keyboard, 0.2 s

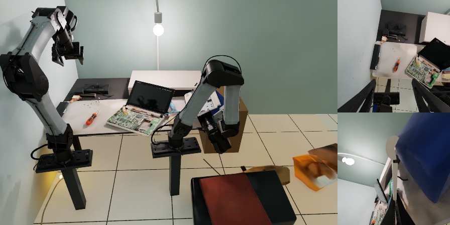R 165 656 938, -13 9 99, 43 90 -3, 3. L -412 418 968, -8 88 47, 98 -1 17, 76. Camera 725, 0 57 82, 100 0 0

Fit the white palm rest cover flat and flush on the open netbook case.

R> r15 s1 i1 j4 x3 L> x41
